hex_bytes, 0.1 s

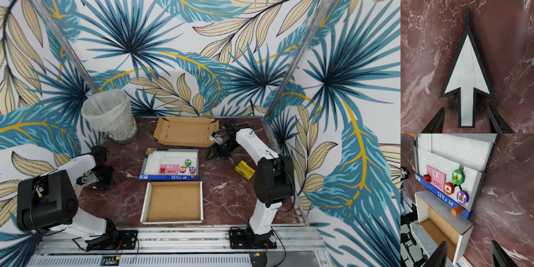R 67 671 370, -61 79 -10, 76 61 21, 52. L -475 779 279, -17 98 -5, -27 1 96, 50. Camera 798, 1 78 62, 100 -1 0

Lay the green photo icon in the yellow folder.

8008008008008008007218138157997BC7D5926788
